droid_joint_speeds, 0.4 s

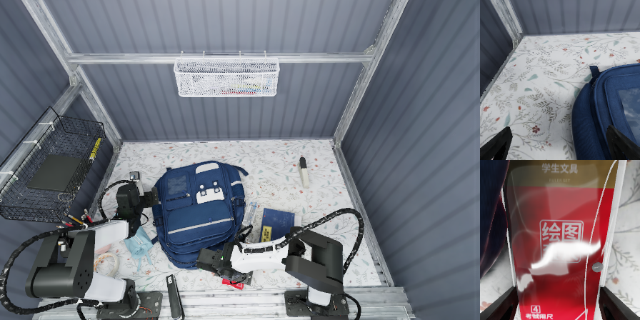R joints 74 100 53 -43 10 90, 101 -42 14, 17 -4 -98, -26 -97 0, 76. L joints -1 86 28 28 -12 2, 390 338 103, 86 20 -47, 16 -98 -14, 93. Camera -114 -67 903, 63 0 -78, -1 -100 -1

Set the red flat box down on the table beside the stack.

[0.10, -0.17, -0.05, -0.22, 0.01, 0.11, 0.62, -0.57, -0.43, 0.27, -0.81, -0.11, 0.66, 0.37]
